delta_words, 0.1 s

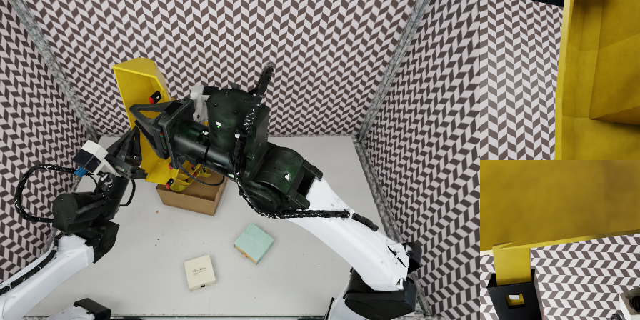R -162 296 340, -87 -3 49, -3 100 2, 24. L -222 406 420, 40 -62 67, 89 9 -44, 3. Camera 870, 0 77 64, 100 0 0

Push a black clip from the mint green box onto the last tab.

R right 22 up 18 near 1 tipaway 1 cw 3 tipleft 3 close 1 L left 3 up 7 near 6 tipaway 2 tipright 1 close 3
